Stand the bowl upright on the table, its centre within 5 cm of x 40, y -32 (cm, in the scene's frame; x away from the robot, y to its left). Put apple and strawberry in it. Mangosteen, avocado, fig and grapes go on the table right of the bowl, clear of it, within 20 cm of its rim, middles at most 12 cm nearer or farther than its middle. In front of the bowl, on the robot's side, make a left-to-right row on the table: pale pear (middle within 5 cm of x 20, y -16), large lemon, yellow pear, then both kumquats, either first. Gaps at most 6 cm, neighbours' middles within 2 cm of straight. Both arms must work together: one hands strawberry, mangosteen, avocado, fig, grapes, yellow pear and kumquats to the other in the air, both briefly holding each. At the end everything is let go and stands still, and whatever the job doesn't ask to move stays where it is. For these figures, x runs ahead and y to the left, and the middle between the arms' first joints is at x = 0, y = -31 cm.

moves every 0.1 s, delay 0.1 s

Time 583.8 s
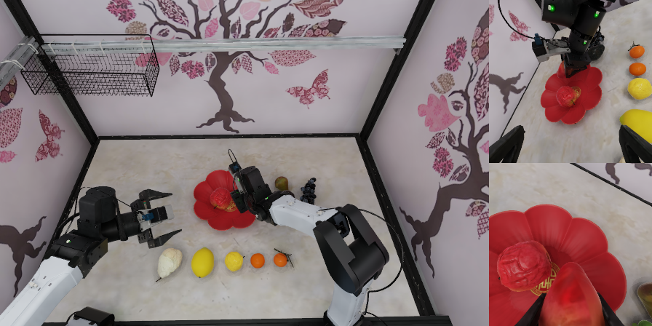C551 R499702386471568567585487551048 L456668344576541551529549418093

R503507499503500497490
R502506498502500497490
R501505497
R501506497
R501506496
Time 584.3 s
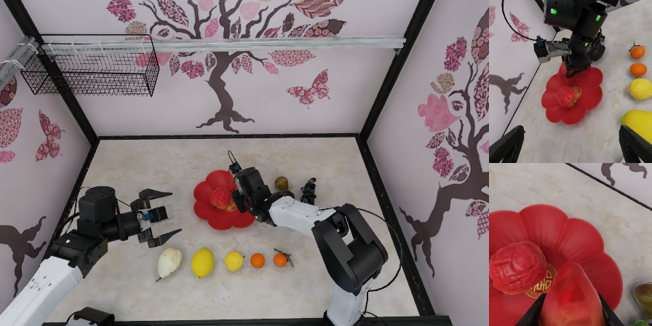C551 R500702386473567569585484549048 L456668345576540551529550418093

R501505497
R501503498
hold
hold
hold
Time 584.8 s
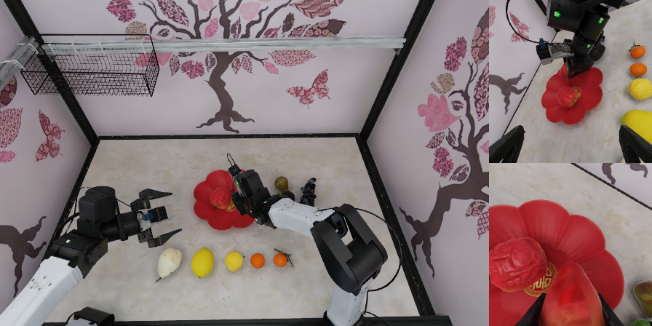C551 R500704386474567569585482550048 L456668345576540551529550418093

hold
R498509502
R495517504
R495528505499500501490
R495534504
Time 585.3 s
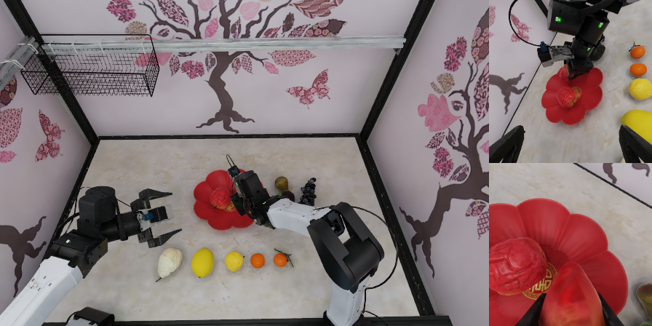C551 R499707386474567569585482550048 L456668345576540551529550418093

R497530504
R496522504502500503490
R496508505503500503490
R496499505503500503490
R497499503
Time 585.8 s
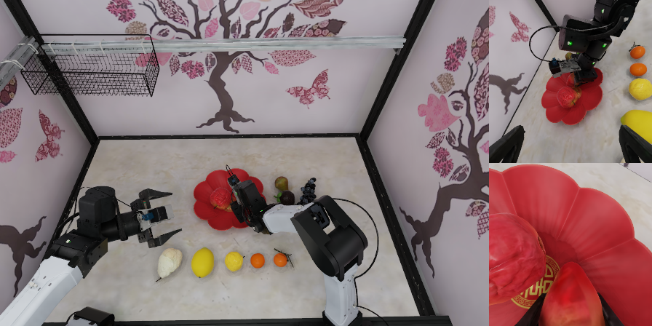C551 R499718387474568569585482550048 L456668345576540551529550418093

hold
R499500500500500501517
R500499500499500501517
R500499500499500501514
hold
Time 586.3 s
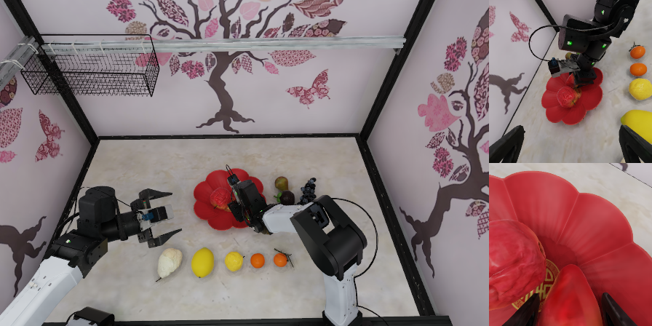C551 R498717387473566570585482550063 L456668345576540551529550418093

R503491492
R505483485
R509463475499500501530
R510441471500500502530
R509431475501501502516
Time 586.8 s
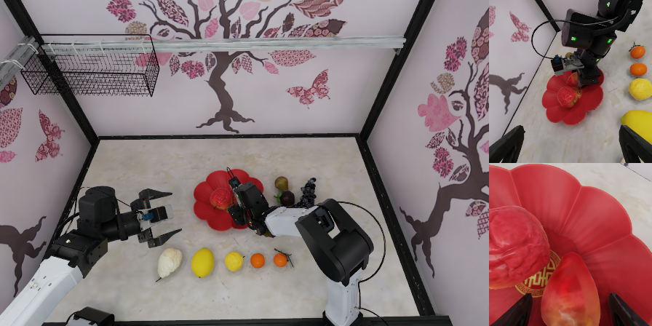C551 R500714382473568568584482551085 L456668345576540551529550418093

R511436478
R511458482497502499500
R510469486496502498500
R508480491497502498500
R505485494
